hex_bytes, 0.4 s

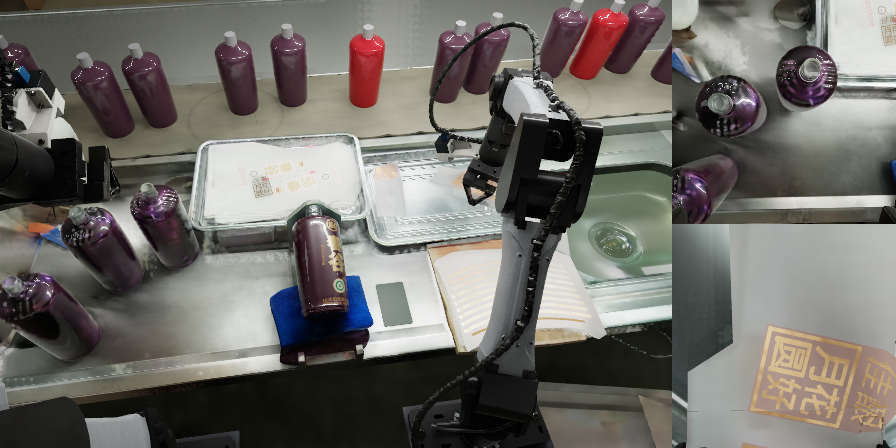R 307 674 601, 0 100 -1, 51 1 86, 85. L -317 397 345, -5 88 48, 99 -1 12, 93. Camera 711, 1 80 60, 100 -1 0

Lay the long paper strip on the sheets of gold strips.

7406FF46E73082973A1D1800800800800800800000
